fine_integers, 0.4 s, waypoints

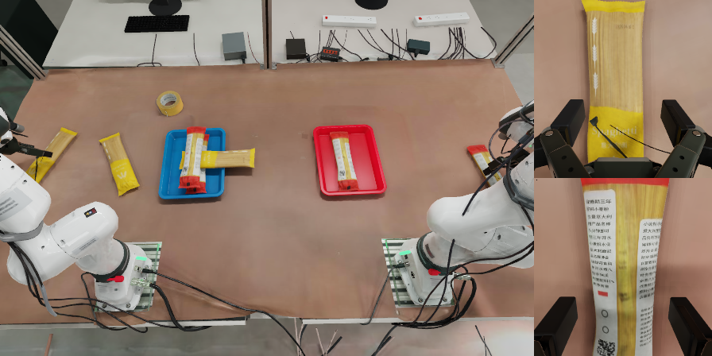R 323 -904 45, 0 0 -100, 13 -99 0, 82. L 464 961 66, 36 -15 -92, -37 -93 1, 82. Camera -184 5 1073, 44 1 -90, -2 -100 -2
32297,-90427,4537,31343,2096,25,8240,46440,96093,6632,29473,-5541,5965,8240

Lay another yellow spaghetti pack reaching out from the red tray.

32299,-90400,4524,31343,2095,31,8259,46681,97315,5173,29708,-5526,5793,8260
